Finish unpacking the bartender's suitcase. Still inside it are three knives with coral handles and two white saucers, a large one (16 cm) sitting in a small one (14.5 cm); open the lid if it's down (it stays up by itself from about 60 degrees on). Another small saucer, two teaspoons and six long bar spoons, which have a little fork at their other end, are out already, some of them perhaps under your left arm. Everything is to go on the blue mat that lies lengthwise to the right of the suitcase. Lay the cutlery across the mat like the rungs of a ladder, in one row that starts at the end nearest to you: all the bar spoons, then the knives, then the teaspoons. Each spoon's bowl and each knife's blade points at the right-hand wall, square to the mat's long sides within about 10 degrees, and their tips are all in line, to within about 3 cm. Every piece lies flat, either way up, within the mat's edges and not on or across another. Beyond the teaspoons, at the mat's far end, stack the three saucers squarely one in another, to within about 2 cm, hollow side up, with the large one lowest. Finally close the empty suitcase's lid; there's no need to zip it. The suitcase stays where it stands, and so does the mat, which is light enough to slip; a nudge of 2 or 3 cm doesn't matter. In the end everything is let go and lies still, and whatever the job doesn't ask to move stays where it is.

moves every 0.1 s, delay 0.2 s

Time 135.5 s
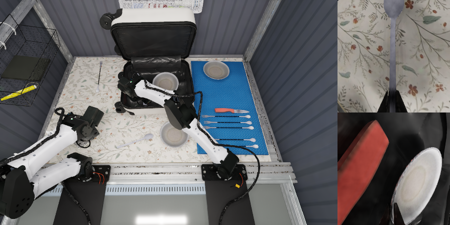C559 R484698403544563564551424540005 L403695333459588524572515568008

R509469497
R512458498
R510462499503500498496
R508467501504500498496
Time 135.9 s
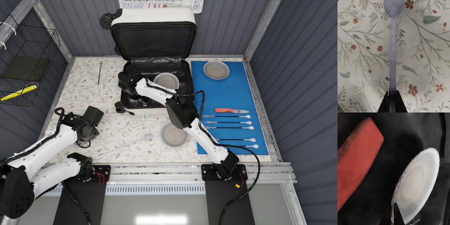C559 R485696402542567561553427542005 L403695333459588524572515568008

R505473504506500497497
R504477505506500497497
R503477506507500497497
R502476507508500498497
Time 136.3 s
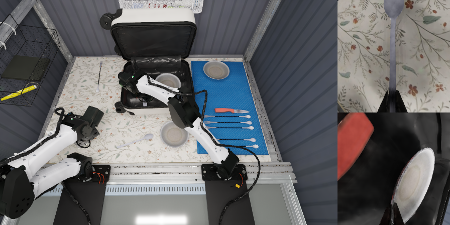C559 R487693400543569559554429545004 L403695333459588524572515568008

R501477507508500498497
R501479507508500498497
R502481506507500498497
R502487504505499498497
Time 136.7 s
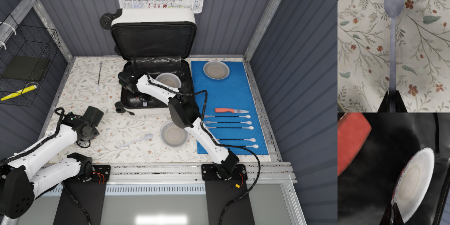C559 R487691401543568559553428544004 L403695333459588524572515568008

R501493502503499498497
hold
R499505500
R499508499
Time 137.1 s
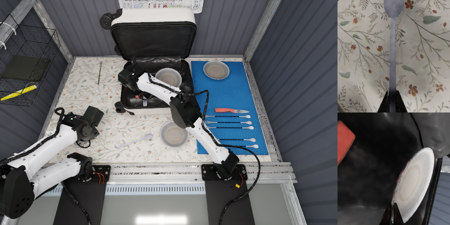C559 R488685402543564563553425540004 L403695333459588524572515568008

R499508499
R500507499
R500506500
R500505500
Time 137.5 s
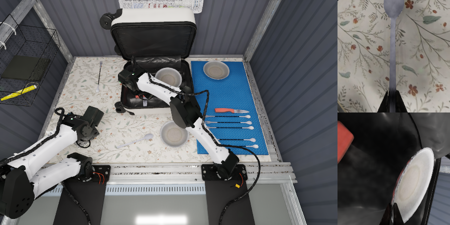C559 R488685402544564564552424540004 L403695333459588524572515568008

R499504500
R499504499
R500504499
R500504499
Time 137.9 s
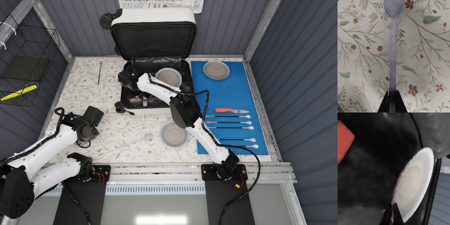C559 R488686402544563564552424540004 L403695333459588524572515568008

R500492497499497497497
R499480494499494495497
R506467492497491493497
R512453490497489492497
R527444491496490493497
R538442494495491494497
